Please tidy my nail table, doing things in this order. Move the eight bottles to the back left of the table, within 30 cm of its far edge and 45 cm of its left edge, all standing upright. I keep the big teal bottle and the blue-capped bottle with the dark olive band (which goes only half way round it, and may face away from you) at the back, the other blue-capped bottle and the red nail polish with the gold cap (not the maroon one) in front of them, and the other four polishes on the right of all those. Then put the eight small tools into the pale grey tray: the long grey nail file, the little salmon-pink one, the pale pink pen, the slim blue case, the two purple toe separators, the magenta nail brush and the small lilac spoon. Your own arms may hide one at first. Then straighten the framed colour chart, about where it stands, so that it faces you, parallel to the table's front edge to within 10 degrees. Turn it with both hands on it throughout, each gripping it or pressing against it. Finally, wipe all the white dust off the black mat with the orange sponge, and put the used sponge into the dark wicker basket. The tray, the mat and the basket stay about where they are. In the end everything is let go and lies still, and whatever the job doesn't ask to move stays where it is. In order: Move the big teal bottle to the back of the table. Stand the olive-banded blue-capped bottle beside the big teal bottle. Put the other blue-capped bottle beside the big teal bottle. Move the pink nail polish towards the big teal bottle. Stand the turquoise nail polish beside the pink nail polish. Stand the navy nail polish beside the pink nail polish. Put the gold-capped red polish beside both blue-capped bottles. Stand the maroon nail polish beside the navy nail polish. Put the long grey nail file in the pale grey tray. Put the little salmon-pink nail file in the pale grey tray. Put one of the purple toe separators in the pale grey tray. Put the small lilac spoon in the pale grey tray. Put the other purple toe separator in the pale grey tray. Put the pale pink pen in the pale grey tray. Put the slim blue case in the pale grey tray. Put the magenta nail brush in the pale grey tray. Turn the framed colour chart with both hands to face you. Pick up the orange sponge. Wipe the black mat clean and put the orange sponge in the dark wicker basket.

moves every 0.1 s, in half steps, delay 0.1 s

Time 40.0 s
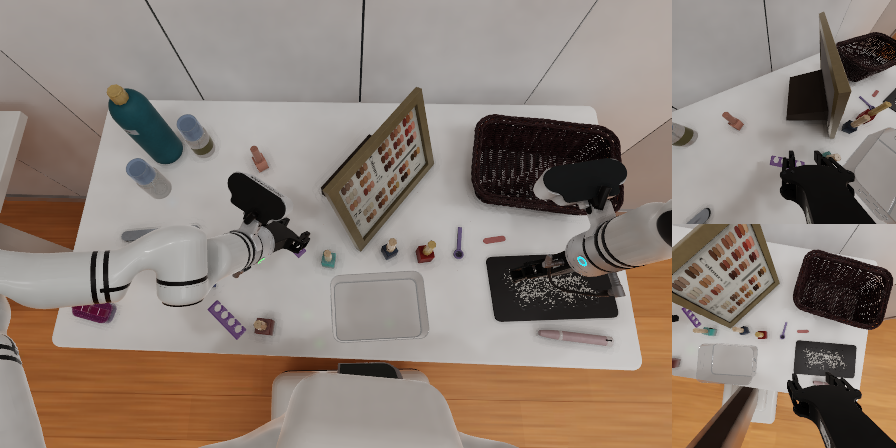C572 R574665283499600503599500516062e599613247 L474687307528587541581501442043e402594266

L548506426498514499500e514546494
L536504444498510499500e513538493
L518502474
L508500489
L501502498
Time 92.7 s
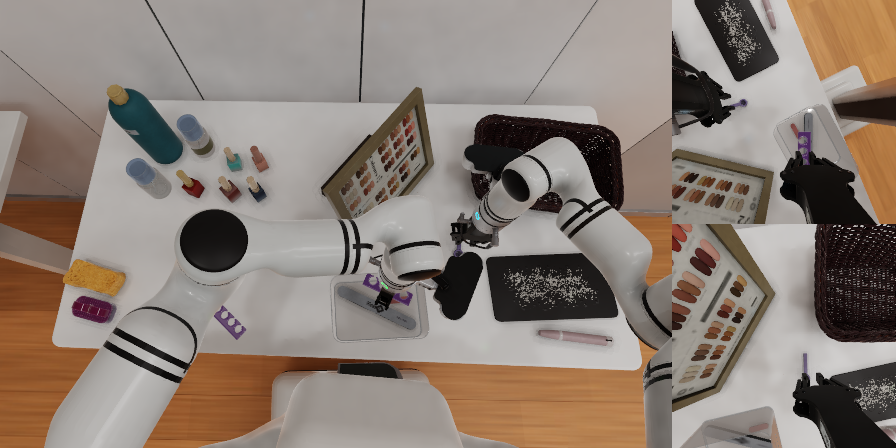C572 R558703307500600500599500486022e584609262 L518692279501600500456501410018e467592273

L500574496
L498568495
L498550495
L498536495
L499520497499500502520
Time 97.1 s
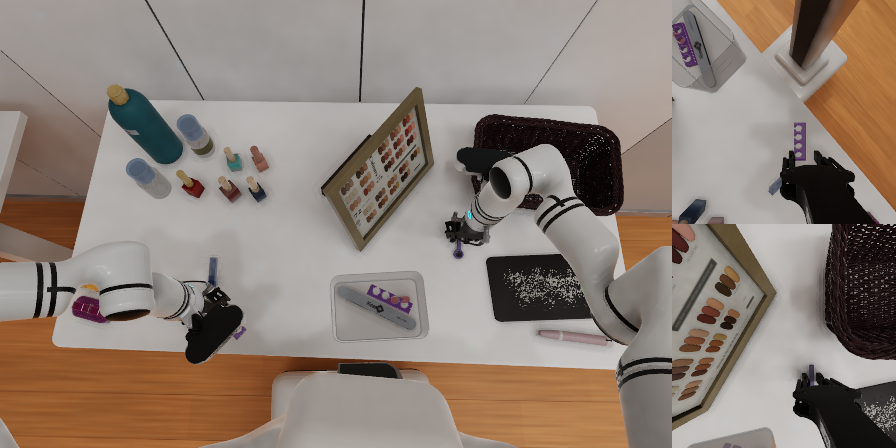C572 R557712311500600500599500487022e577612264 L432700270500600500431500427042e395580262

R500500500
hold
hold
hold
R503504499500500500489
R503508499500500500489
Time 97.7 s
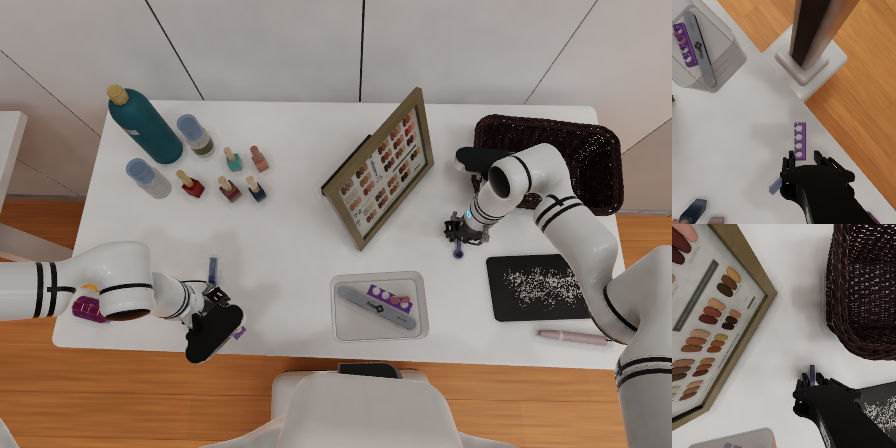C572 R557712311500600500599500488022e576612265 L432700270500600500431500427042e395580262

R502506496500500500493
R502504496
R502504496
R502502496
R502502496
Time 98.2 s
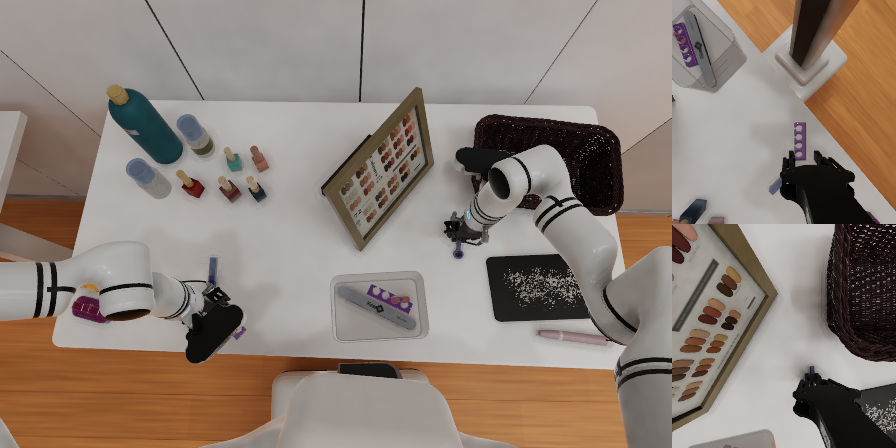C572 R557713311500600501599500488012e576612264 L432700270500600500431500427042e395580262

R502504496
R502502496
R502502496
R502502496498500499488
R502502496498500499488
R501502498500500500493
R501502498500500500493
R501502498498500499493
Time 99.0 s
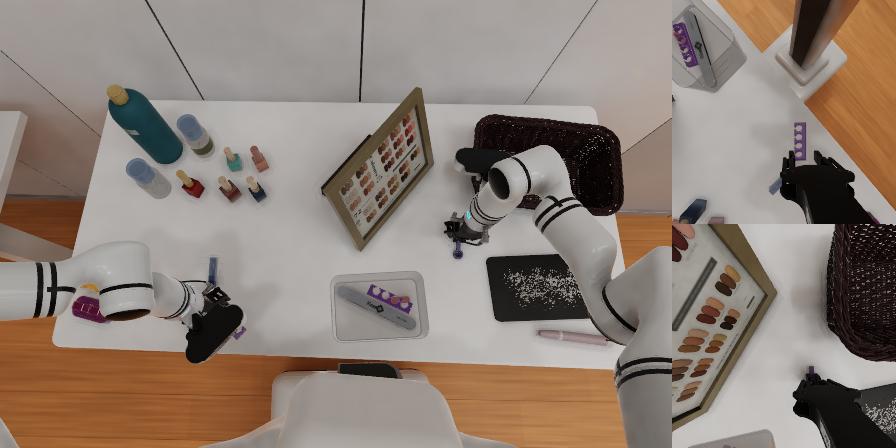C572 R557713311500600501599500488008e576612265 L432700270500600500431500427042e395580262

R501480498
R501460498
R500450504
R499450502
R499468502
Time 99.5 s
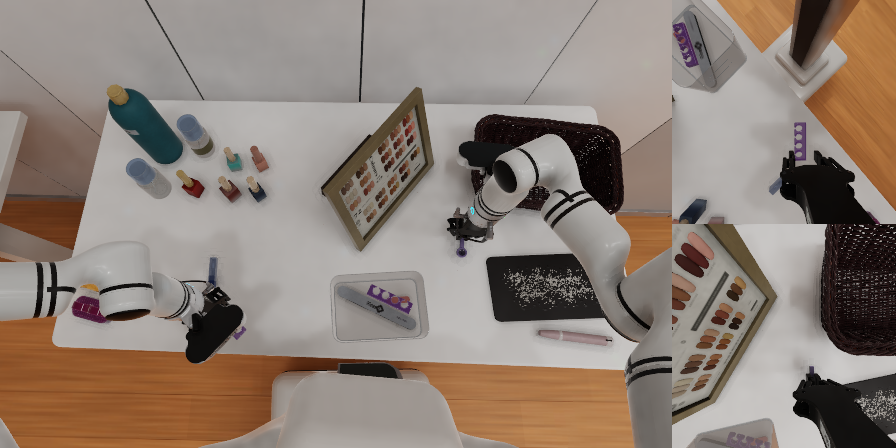C572 R558706311501600500599499488008e579610265 L432700270500600500431500427042e395580262

R498488504
hold
hold
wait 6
R488492489502504501493
R477482479502508501493
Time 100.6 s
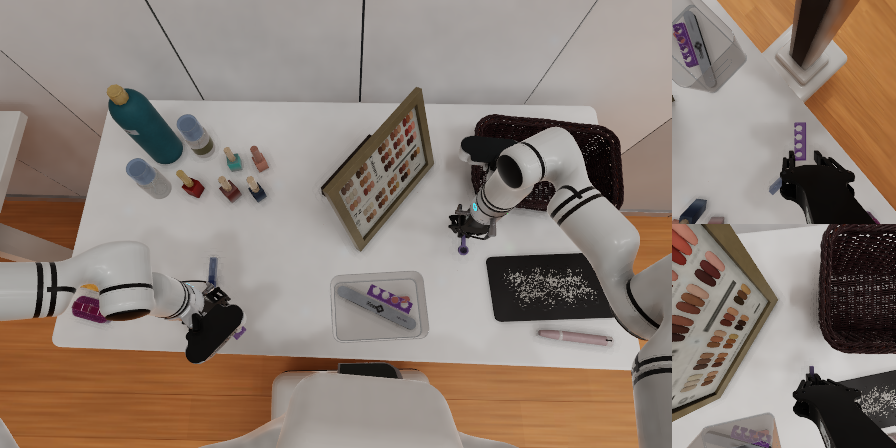C572 R557703311500600500599500487008e581609265 L432700270500600500431500427042e395580262

R460468456500514500493
R447456442498520499493
R432454432500518500493
R428456430501522498493
R420472424500522500493
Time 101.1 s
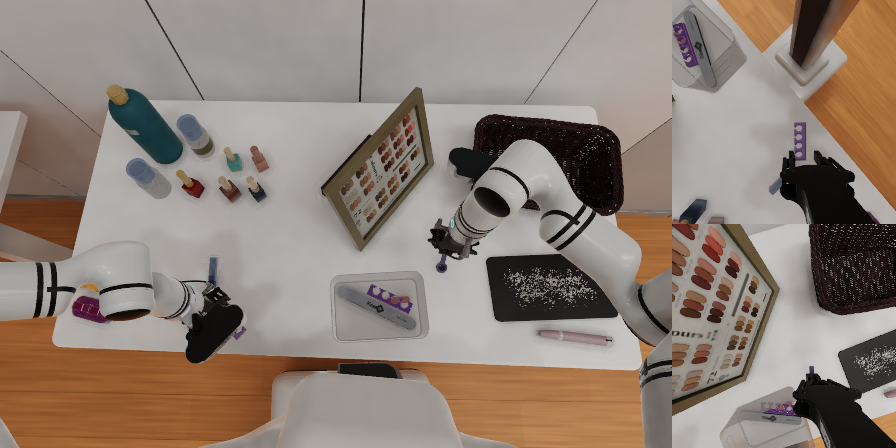C572 R543693298500600500595500468008e582610263 L432700270500600500431500427042e395580262

R414482423502522501493
R419506426502520501493
R426524434500518500493
R458546460499510502493
R482562483
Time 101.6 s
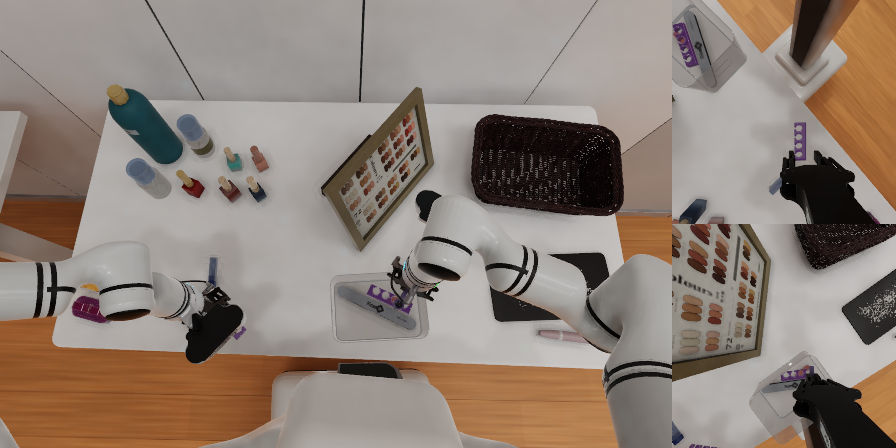C572 R524694280500600500586500449008e574617262 L432700270500600500431500427042e395580262

R502566496
R500560496
R501546498
R501532498
R501516498500500500514
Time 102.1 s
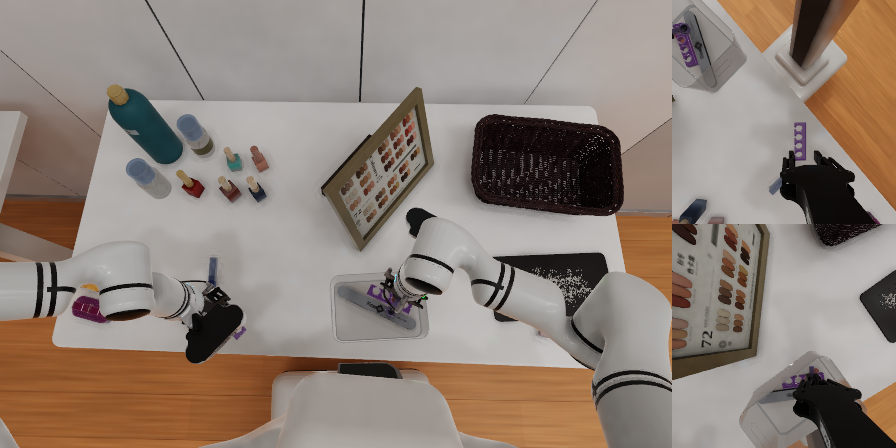C572 R523707279500600500586501448008e572622258 L432700270500600500431500427042e395580262

R501506498500500500512
R501502498500500500509
hold
hold
hold
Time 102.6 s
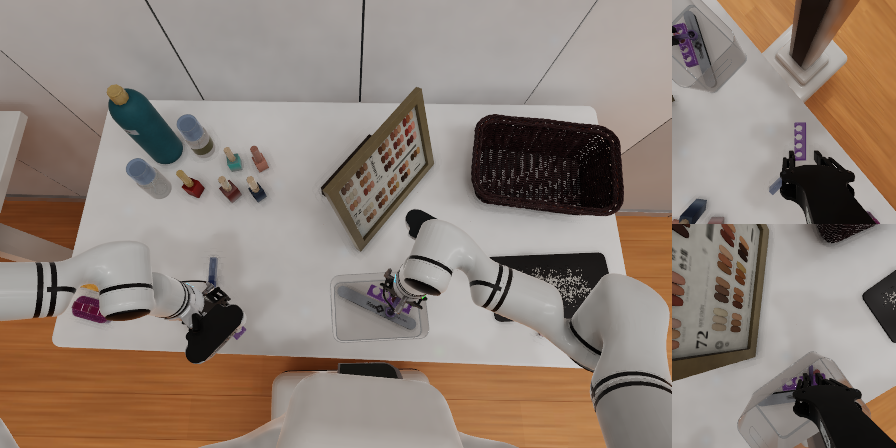C572 R523708279500600500586501448019e572623258 L432700270500600500431500427042e395580262

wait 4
R500480500 L506516494500498500500
R500458500 L511530488500496500500
R505420503501502498500 L512546481
R508394502501504498500 L509554482497498501500
R556428493502522501515 L507542488
R602474482502540501515 L504526493
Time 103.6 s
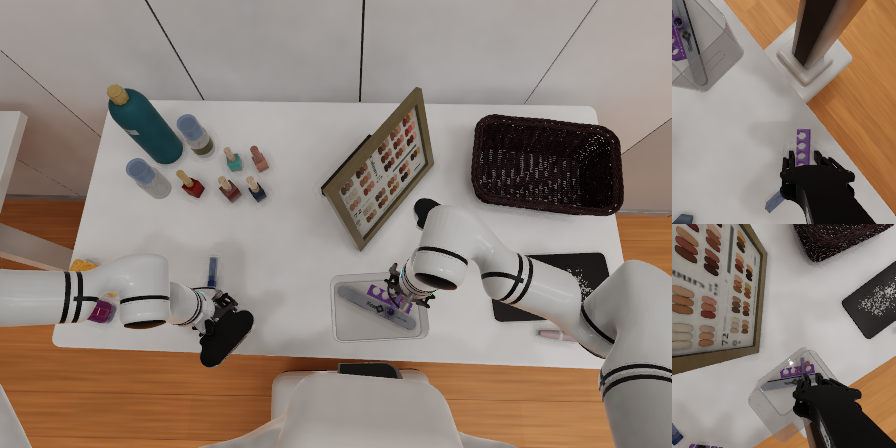C572 R525692278499600500583501444021e575618260 L434709268500600501433500425042e397588263

R633506471497548496509 L502512496500500500460
R627512470498550499500 L502506496500500500460
R629516471498552499500 L500502496498500499471
R629516471499550497500 L499502497498500499479
R629516471501552498500 L498482499500500500479
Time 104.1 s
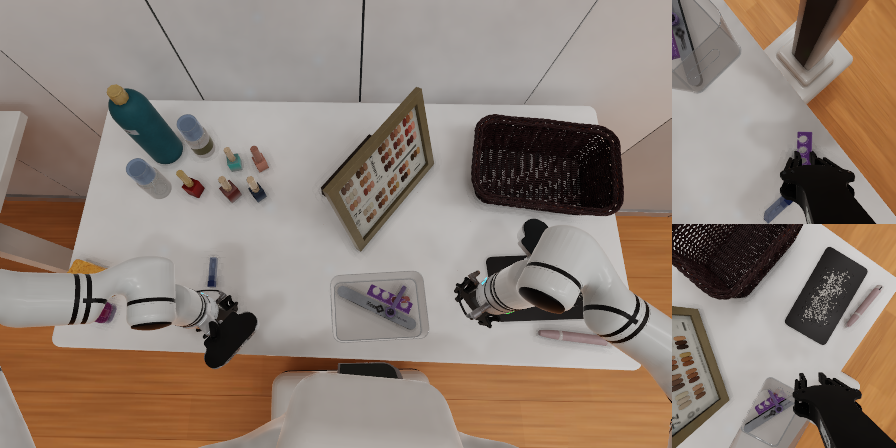C572 R556693272500600500552500415033e598618241 L435711268500600500434500425022e397590263

R629516471500552500500 L498462499500500500479
R630516467498552499500 L501450503
R630518467498552499500 L500450504
R623516468498550499500 L498470504
R618516470498548499500 L498490504
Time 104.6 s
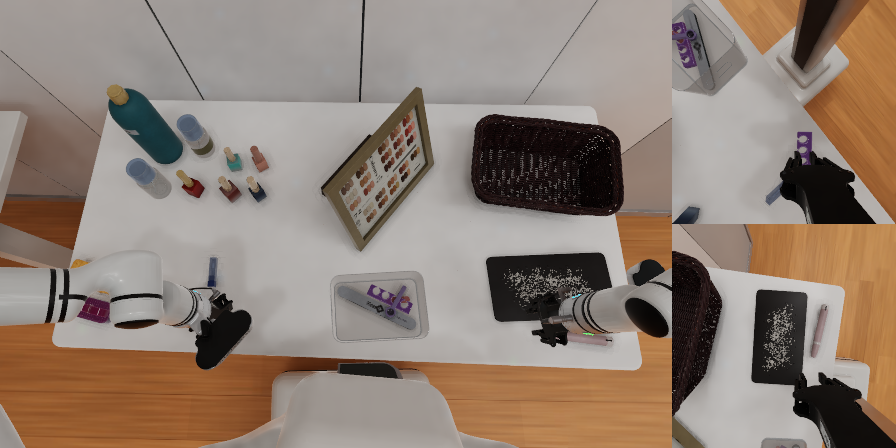C572 R588697265500600501509501400033e610612218 L435702268500600500434500425021e396583262

R587512476498536499500e513474462
R564508482498526499500e510478476
R531502494500512500500
R513500498
hold
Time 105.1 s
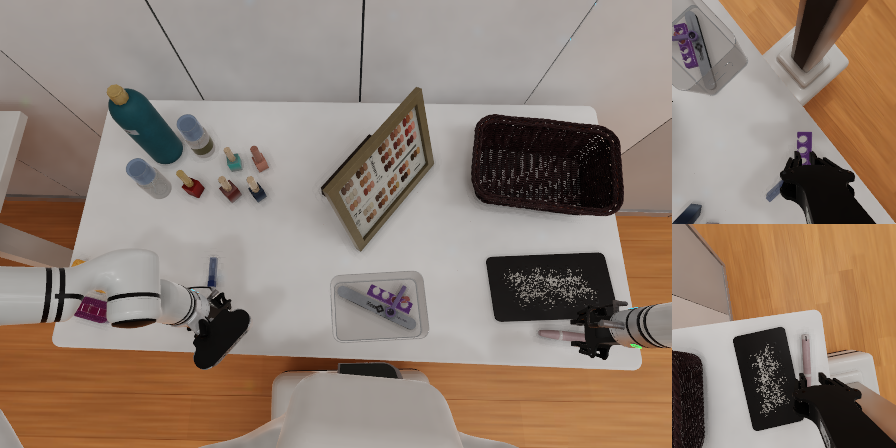C572 R605700261501600500486500401033e613608210 L434702268500600500434500425021e396583263

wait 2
L522496501
L545492501500496500490
L585486497500494500490
L607484498500490500490
L628480498499492497490
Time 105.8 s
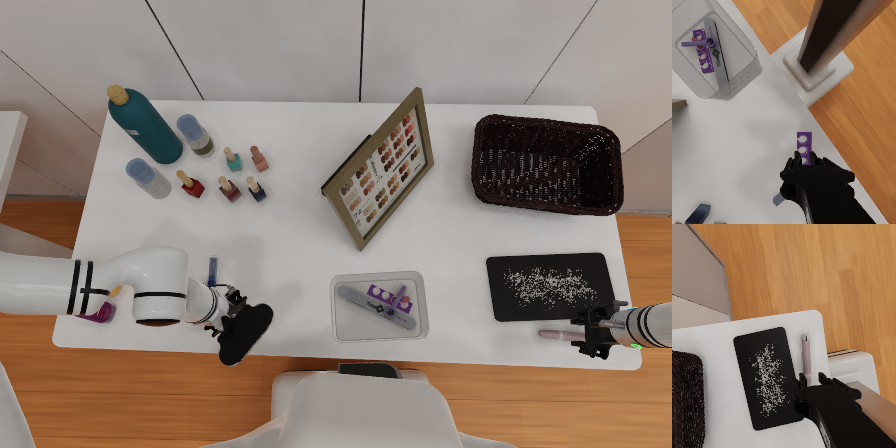C572 R605699261500600500486500401033e613608210 L446699269499600500439500421021e403585268

L630480498500492500490
L632478498500492500490
L632478495500492500490
L631480497500490500490
L631480497500490500490
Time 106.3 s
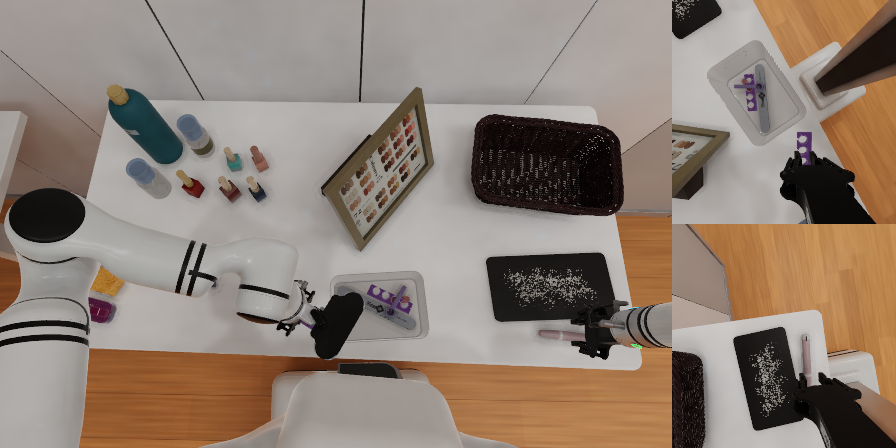C572 R605699261500600500486500401033e613608210 L478694269500600501448500414022e430591278

L626486497500490500490
L622492496500490500490
L575530495
L533564493
L503576495
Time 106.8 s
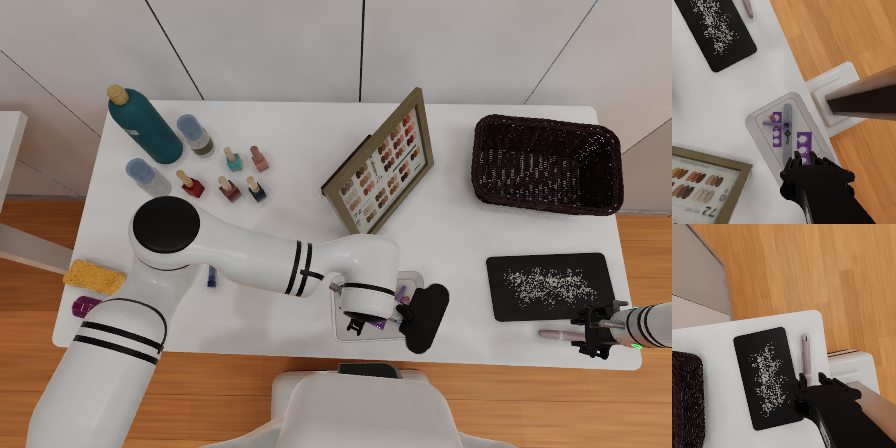C572 R605699261500600500486500401033e613608210 L505695270500600501455501410022e455594277

L501570494
L498554495
L498538495
L497520496499500502516
L497508496499500502516
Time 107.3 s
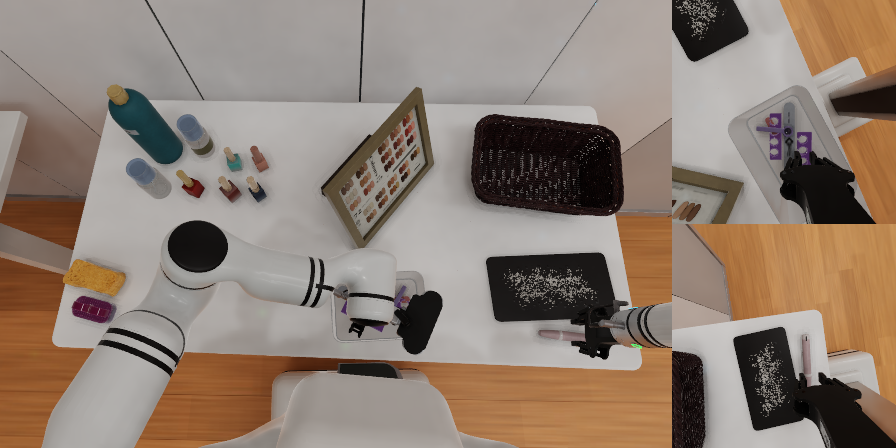C572 R605699261500600500486500401033e613608210 L505708269500600501455501410022e457602274

L499502497500500500513
hold
hold
hold
hold
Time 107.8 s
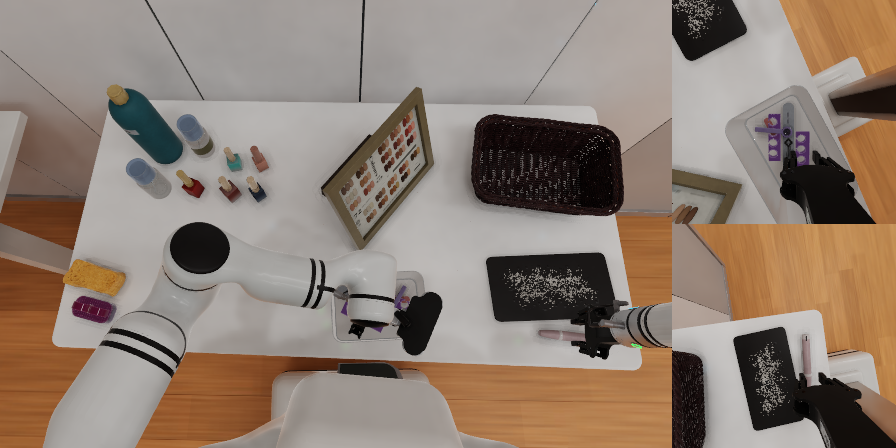C572 R605699261500600500486500401033e613608209 L505708269500600501455500411036e457602274

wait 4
R509516496 L501480498
R520534492500498500500 L500460500
R517552489 L499422502500498500500
R512560490 L496396503
R503548495 L470422514501476498493
R499530497 L440458520501454498493
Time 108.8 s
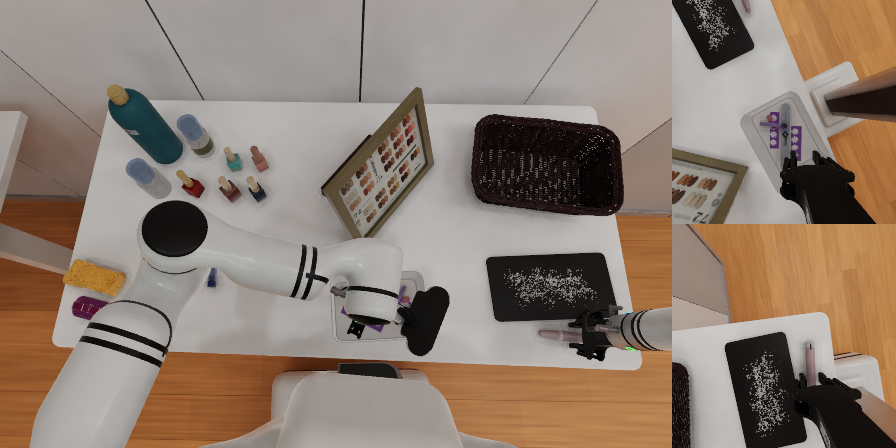C572 R608708260500600500487500401033e611611209 L505695268499600500457500410036e456595277

R498514499500498500467 L422488524499448502500
R498506499500498500467 L424504523500450500500
R500502500500500500480 L423512521500448500500
R498500499500500500482 L423510518500448500500
R498480499500500500482 L424510519500446500500
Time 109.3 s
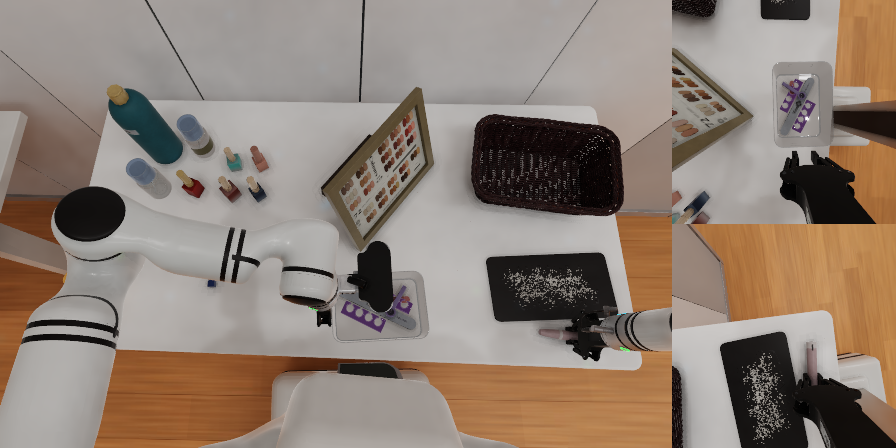C572 R608712260500600500487500401018e610613209 L486691274500600500507500400030e435592279

R498462499500500500482 L422512520500446500500
R504452497 L422512520500448500500
R503452495 L423510518499448502500
R502472496 L424510519500446500500
R500492496 L424510519500446500500
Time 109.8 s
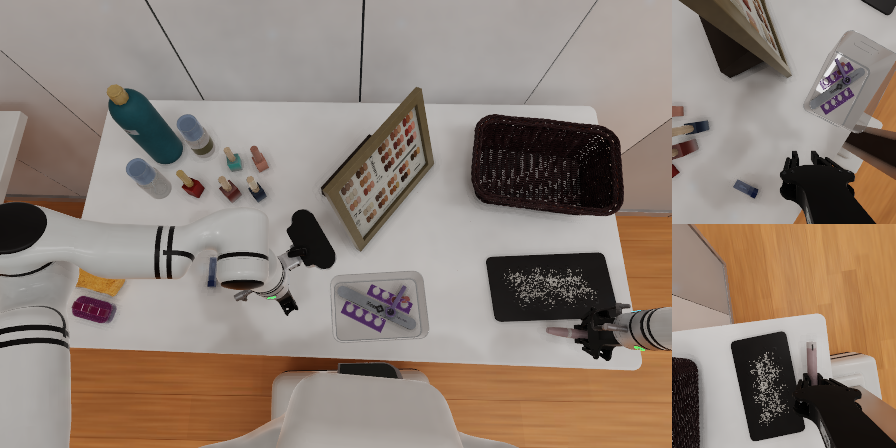C572 R608703260500600501487501401018e612609209 L466694278500600500553500415030e417593275

R498500495 L423510521500446500500
R500500496 L425510522500446500500
R500500496 L423510521500446500500
R500500496 L424510519500446500500
L423510518500444500500
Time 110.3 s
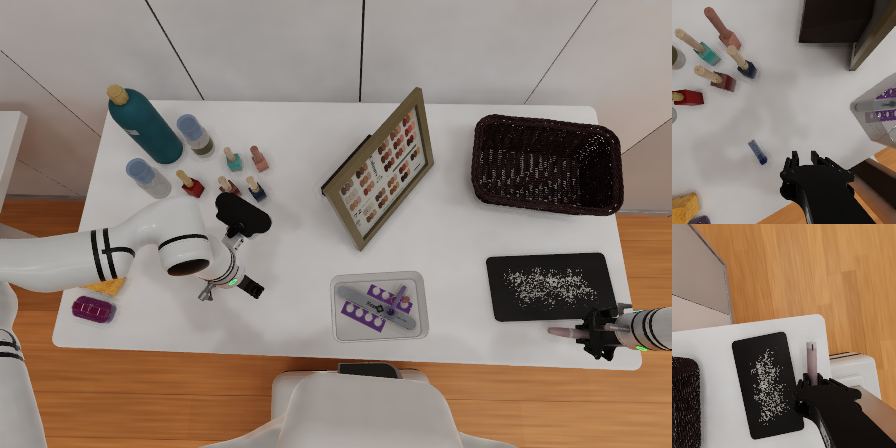C572 R608702260500600500487500401018e612608208 L447697283500600500587500451030e402592266

L424510519501444498500
L427510518500448500500
L432510518500452500500
L450506514500464500500
L460504511500472500500
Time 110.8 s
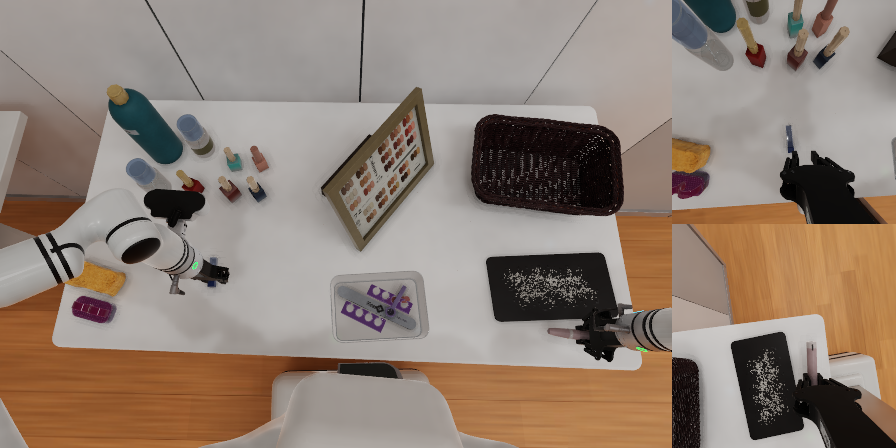C572 R608702260500600500487500401018e612608208 L429699288500600500600500494030e393591258

L483502507501486498500
L494500503
L504498502
L504498502
L503498504
hold
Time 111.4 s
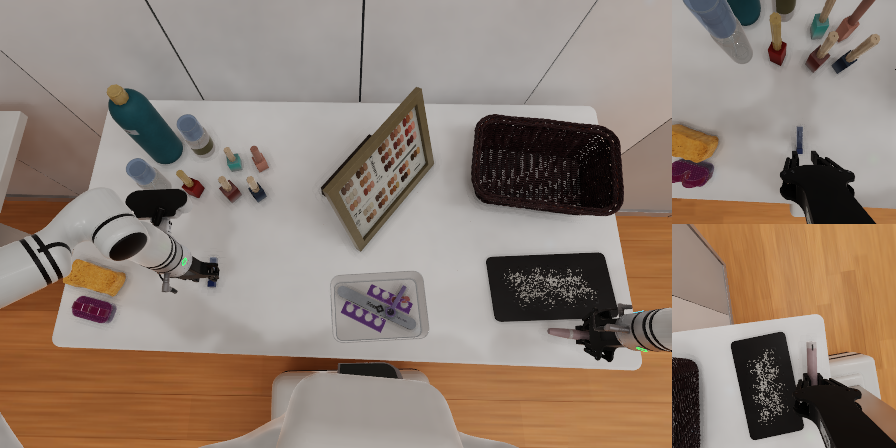C572 R608702260500600500487500401018e612608209 L426700289500600500600500503030e391591256

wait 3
R479494500497498501490
R459488501495498502490
R425480510491494500490
R399474512488492501490
R378468517487488502490
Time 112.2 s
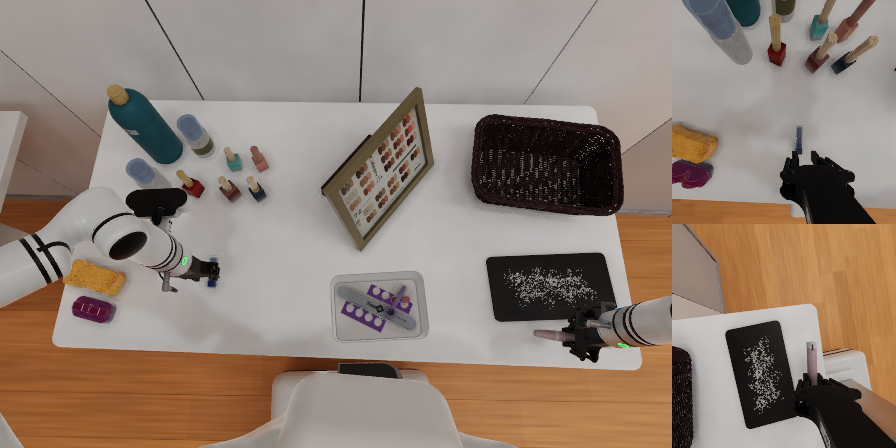C572 R597699259500600494487494401018e611610215 L426700289501600500600500503030e392591257

R377466514486488501490
R372468516487486502490
R372472516486488501490
R370476515486488501490
R371480513486488501490
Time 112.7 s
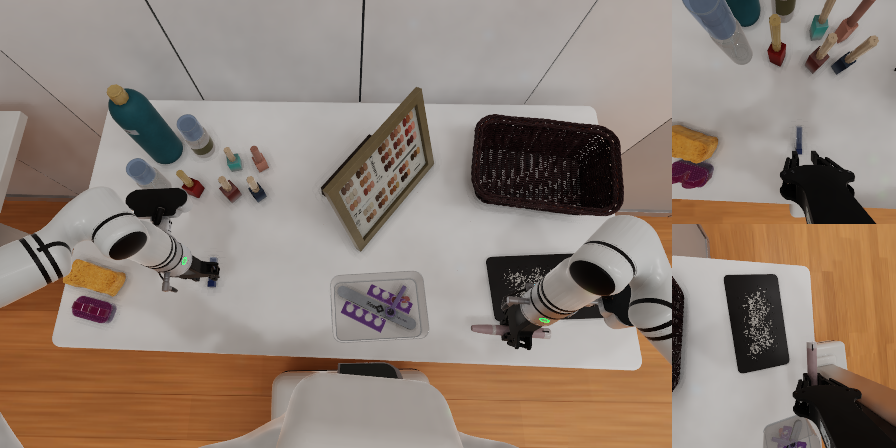C572 R569692261500598481493481402018e603616237 L426700289501600500600500503030e392591257

R368486510485488503490
R368490510485490503490e400490592
R368494510484490501490e393480583
R369496512486490501490
R369502508486490501490
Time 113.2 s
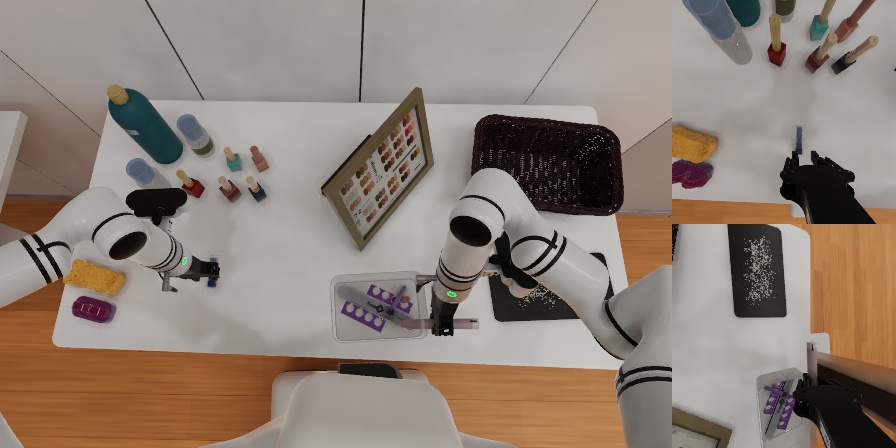C572 R534689264501594466501466406018e576616261 L426700289501600500600499503030e392591257

R373506505484490501490
R414534504491494500490
R453560503496498500490
R488570501
R496566500
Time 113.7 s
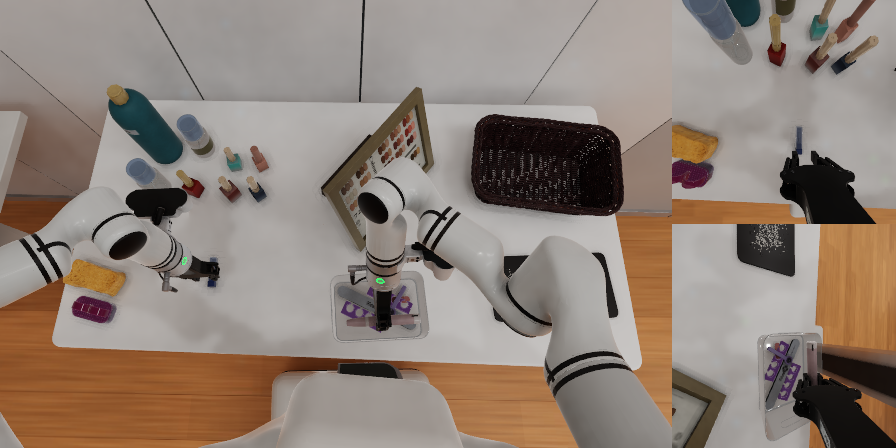C572 R512698265502591458506457410018e550614267 L426700289501600500600499503030e392591257

R500548500e481500497
R500532500e486494501
R498514504502498501514
R499506502500498500511
R498500499500500500509
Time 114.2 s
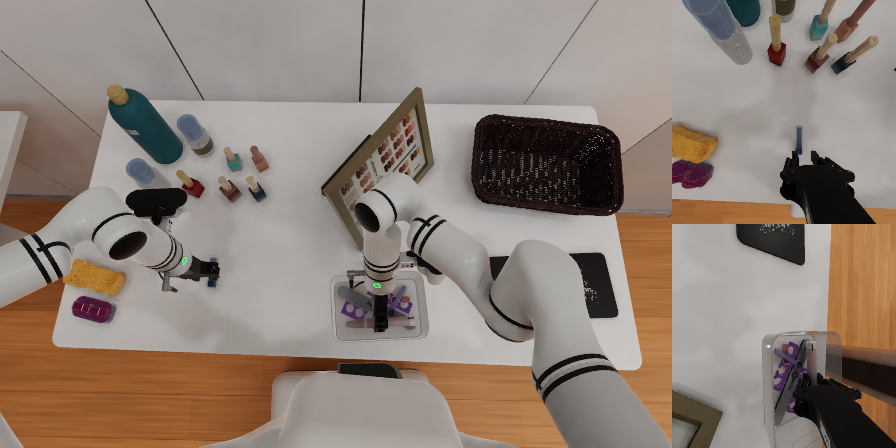C572 R512707265503590457506457410023e546615266 L426700289501600500600499503030e392591257

hold
hold
hold
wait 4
R499482511 L499516511
R499462520 L498530521
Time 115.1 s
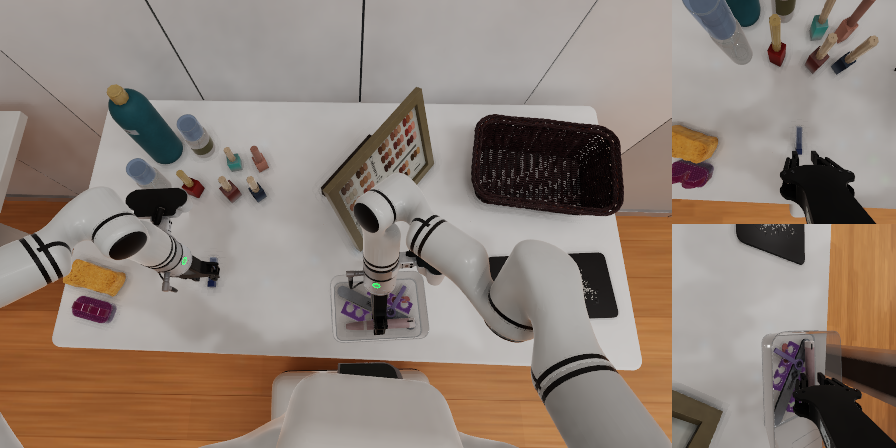C572 R512707265503591458506457410028e546615266 L426700289501600500600499503030e392591257

R499424531502498501500 L500548518
R501396537504498502500 L501558512
R517418575523494508472 L501546503
R534448606540490510472 L502530496
R546468619546490511484 L502514496499500502470
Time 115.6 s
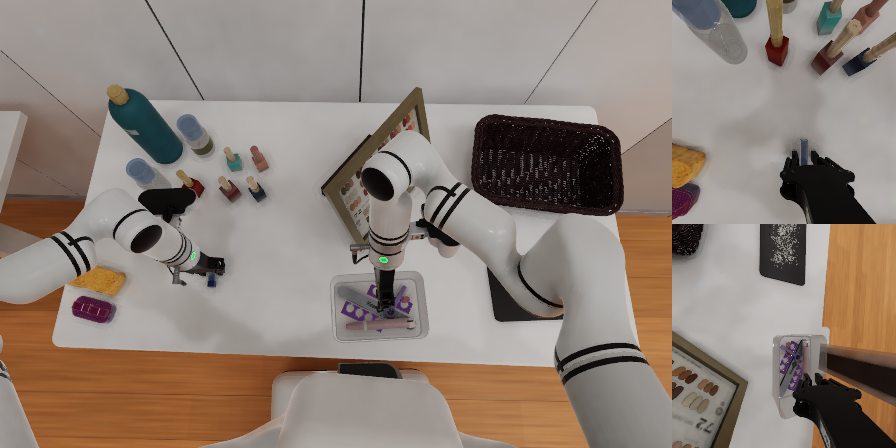C572 R514689277501594467510467406008e554606271 L425710293501600500600499503030e396599259

R546476624547488514500 L500506496499500502470
R547478625547488514500 L501502498500502500483
R548478623547490514500e583482488 L501502498500500500488
R546478622547490514500e581486479 L499482497500500500488
R549478621546490511500 L499462497500500500488
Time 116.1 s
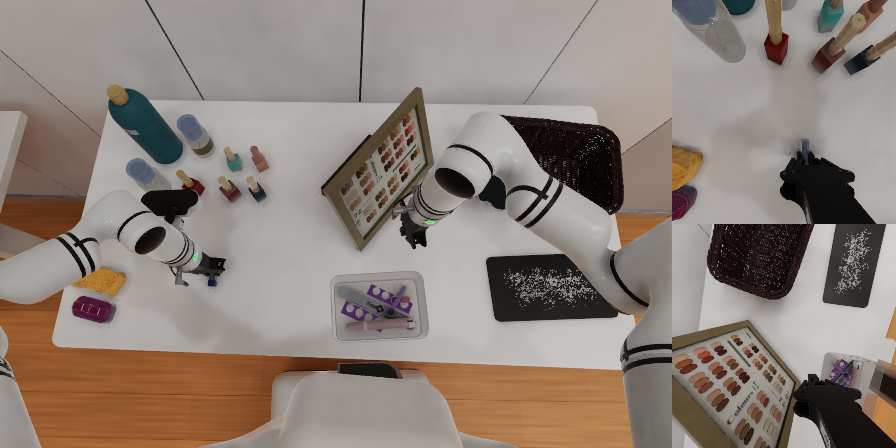C572 R525682309491599509523511403000e575602270 L425711293500600500600500503013e396599259

R547478620546490511500 L498450504
R546476619547490514500 L498450504
R548476618547490514500 L499470502
R550478619547490514500 L499490502
R550480615544492514500
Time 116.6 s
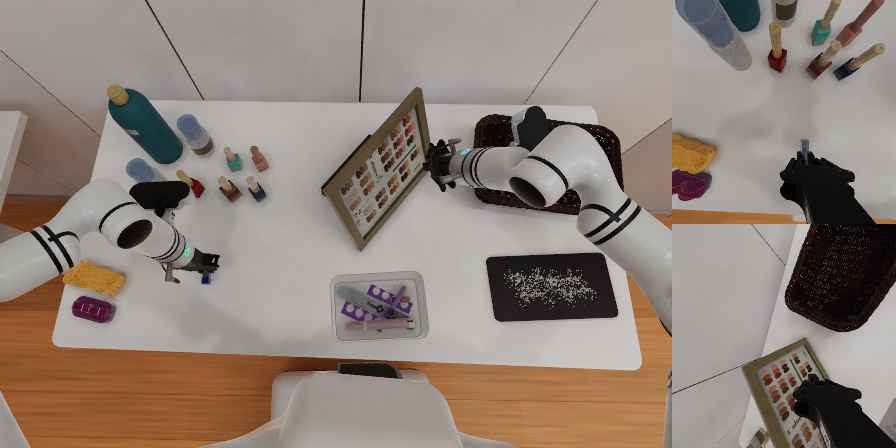C572 R536676341476584548530554421000e590605262 L425702293500600500600500503013e394593258

R549482609541494513500
R534486581530496511500
R522490557521498511500
R510496528510500507500
R505500507
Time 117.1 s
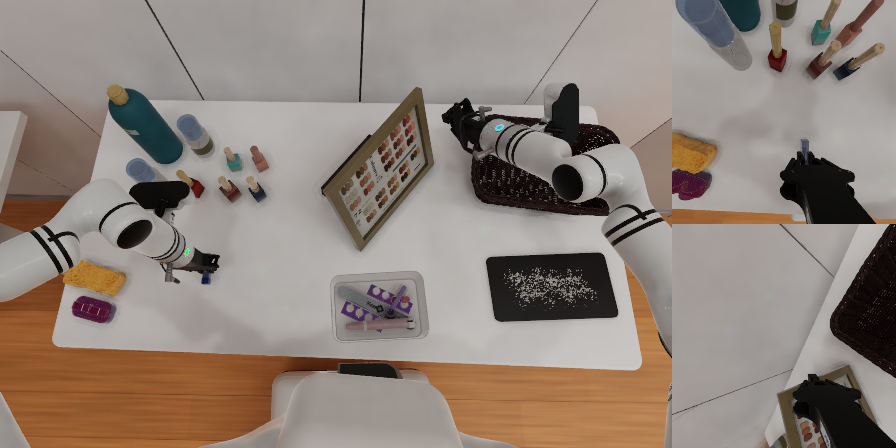C572 R545672363466565568530576442000e592609257 L425702293500600500600500503013e394593259

hold
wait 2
L520494497500506500490
L540488494500512500490
L578482489500524500490
L602476482500532500490
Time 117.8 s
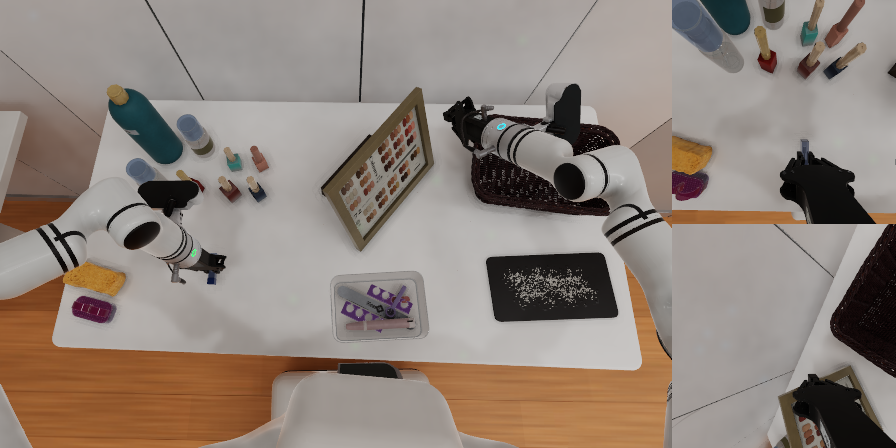C572 R546672363466564569529577442000e592610257 L429700293500600500600500500013e395593260

L623472481499538497490
L623472481500538500490
L628472480500538500490
L629474478500540500490
L629480478500540500490
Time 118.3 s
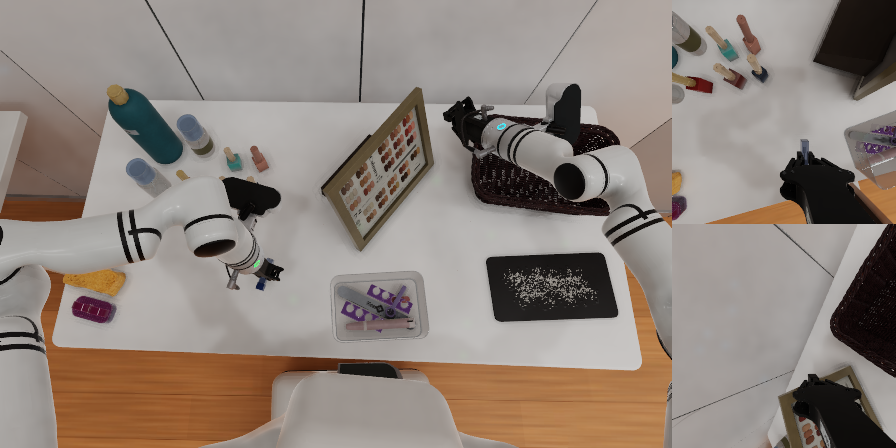C572 R546672363466564569528577442000e592610257 L461693288500600500594500467013e413593272

L631484479500538500490
L631488479498538499490
L632492477498538499490
L630496476500538500490
L631500474500538500490
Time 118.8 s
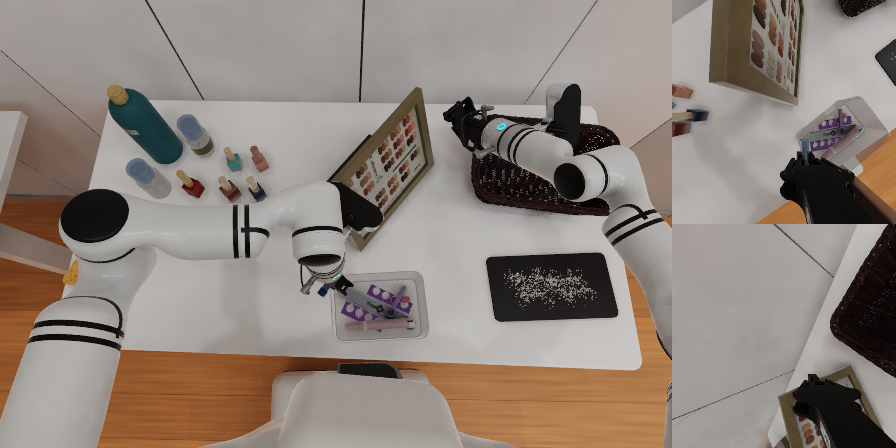C572 R546672363466564569528577442000e592610257 L493689283500600500578500438013e442593278

L629502473500536500490
L627504474500536500490
L593532479500526500490
L556560484500514500490
L521570491499506502490
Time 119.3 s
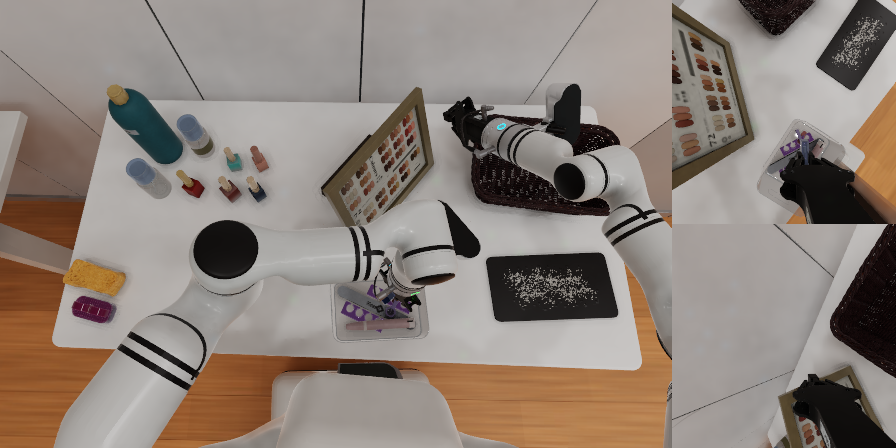C572 R546672363466564569528577442000e592610257 L522693279501600500557500418013e470596271

L506570494
L499554497
L497538496
L498520499500500500514
L498508499500500500512
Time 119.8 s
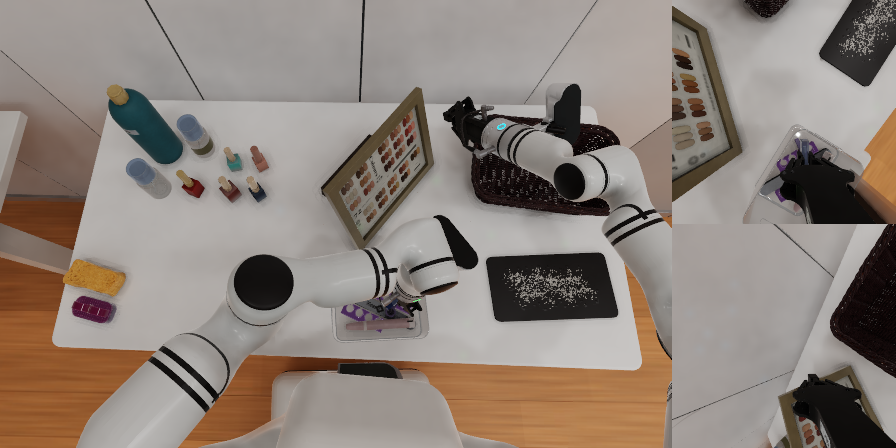C572 R546672363466564569528577442000e592610257 L523705278500600500556500417014e475603265

L498502499500502500509
hold
hold
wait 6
L502480501
L502460501
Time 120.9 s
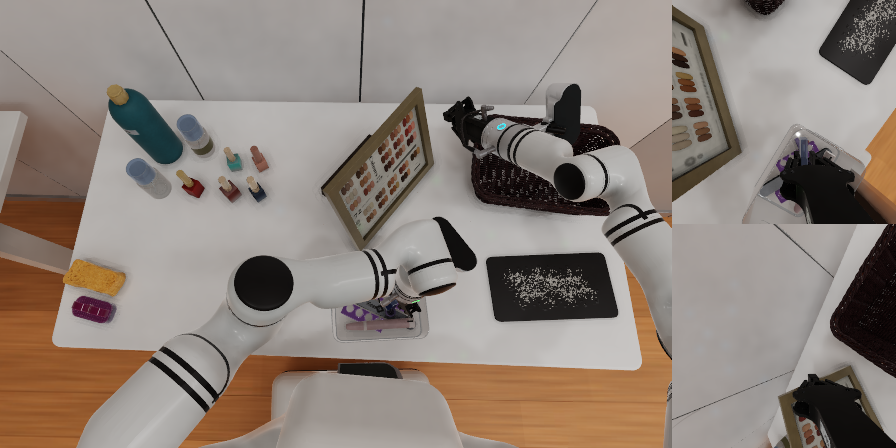C572 R546672363466564569528577442000e592610257 L523705278500600499555500417023e474603266

L493424501500500500529
L484398501502502501529
L437428503503510499518
L395470501503516499500
L366496501504516502500e377482541
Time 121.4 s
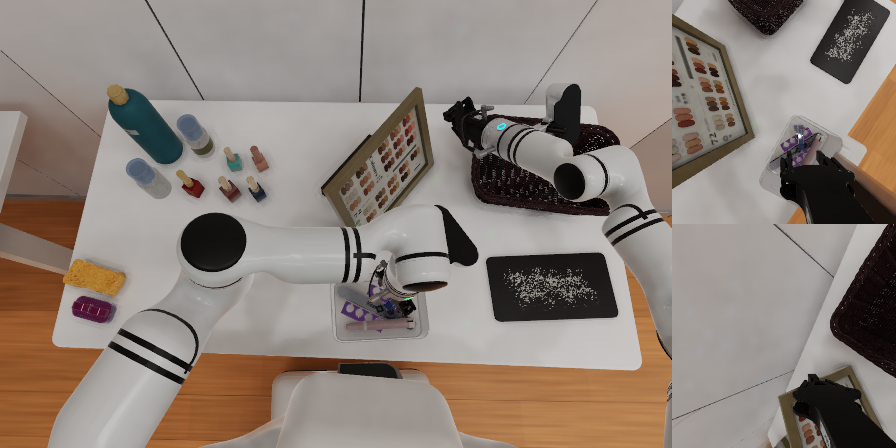C572 R546672363466564569528577442000e592610257 L515689277500600501551500414052e463593274

L371500500504516502500e380482527
L371502500502516501500
L373502501503516499500
L371502500504516500500
L370502497504516502500
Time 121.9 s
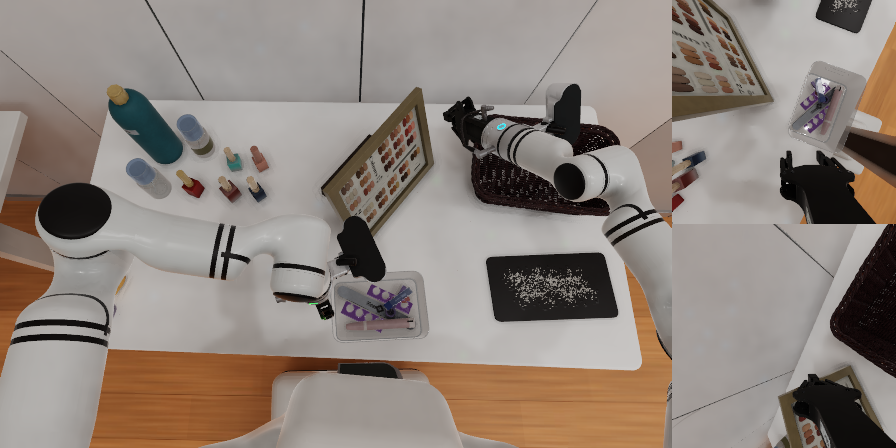C572 R546672363466564569528577442000e592610257 L485689277500600503538503408052e435590280

L370502497502514501500
L370502497502514501500
L368504498504514502500
L369504496504512502500
L369502496502512501500
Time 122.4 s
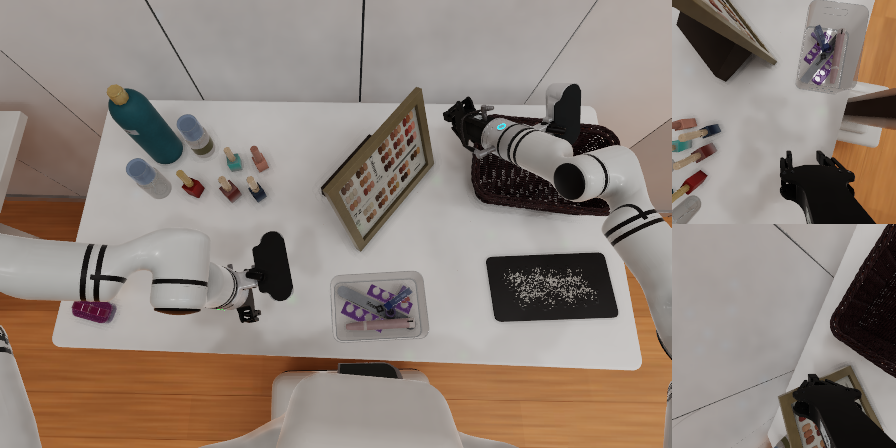C572 R546672363466564569528577442000e592610257 L450690276500600507520507402052e403582268

L368502498502512501500
L366502497504510502500
L367502495504510502500
L367502495504510502500
L365502499504510502500
